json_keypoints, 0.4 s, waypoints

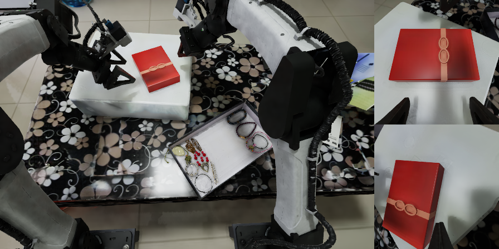R 506 -5 157, 23 58 -78, 55 -74 -38, 0. L 448 154 150, 28 -67 -68, -91 -41 2, 77. Camera 52 0 566, 46 -3 -89, -4 -100 2
{"right": {"points": [478.1, -74.6, 251.0, 500.0, 1.9, 160.7, 511.1, -12.9, 153.0]}, "left": {"points": [414.3, 235.0, 232.2, 404.0, 134.5, 151.3, 492.6, 174.1, 149.0]}}

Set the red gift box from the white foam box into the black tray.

{"right": {"points": [489.7, -52.5, 231.7, 510.0, 24.8, 141.6, 521.2, 10.1, 133.8]}, "left": {"points": [422.8, 227.4, 202.2, 413.6, 128.0, 120.2, 500.3, 169.1, 116.8]}}
